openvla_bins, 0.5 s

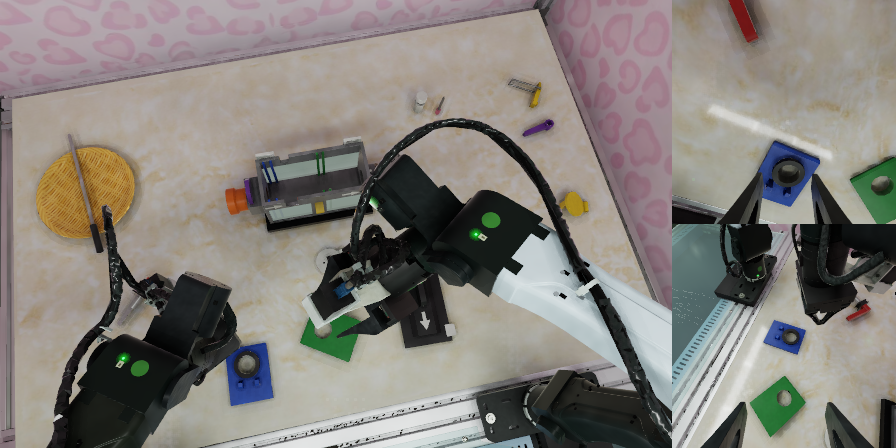R -2 110 543, -68 56 47, -51 -82 24, 56. L -186 175 652, -2 12 99, 79 -60 9, 34. Camera 767, 0 -28 -96

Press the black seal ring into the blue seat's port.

144 97 144 135 138 146 153 146 144 143 110 134 144 91
